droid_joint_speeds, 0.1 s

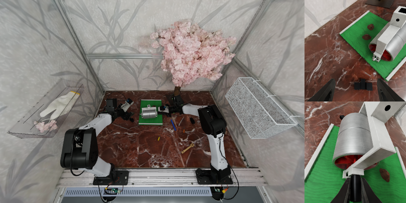R joints 20 131 85 -5 -51 -66, 441 -1 56, 10 86 -50, 94 8 33, 15. L joints 1 94 54 -9 27 37, 415 232 125, 61 -44 -66, -68 -72 -14, 71. Camera -54 58 797, 64 0 -77, -1 -100 0

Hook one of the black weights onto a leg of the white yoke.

[0.00, 0.00, 0.00, 0.00, 0.00, 0.00, 1.00, 0.05, 0.22, -0.20, 0.38, 0.03, 0.01, 0.24]
